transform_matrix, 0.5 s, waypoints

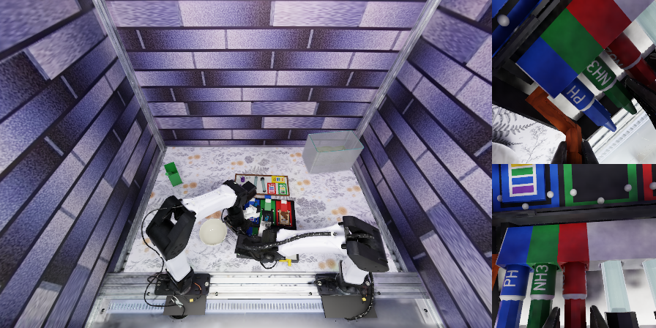R 133 4 61, 44 1 -90, -13 -99 -8, 24. L 158 86 80, -32 -16 -93, -68 -65 34, 14. Camera -143 68 886, 65 0 -76, 0 -100 0
right matrix: 0.887 -0.129 0.443 0.133 -0.149 -0.989 0.010 0.004 0.437 -0.075 -0.896 0.061; gripper: 0.024
left matrix: 0.663 -0.676 -0.322 0.158 -0.741 -0.653 -0.156 0.086 -0.105 0.341 -0.934 0.080; gripper: 0.014

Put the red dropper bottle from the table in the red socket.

right matrix: 0.914 -0.131 0.384 0.114 -0.161 -0.986 0.047 -0.003 0.373 -0.105 -0.922 0.107; gripper: 0.023
left matrix: 0.664 -0.675 -0.322 0.158 -0.740 -0.654 -0.155 0.086 -0.106 0.342 -0.934 0.080; gripper: 0.000
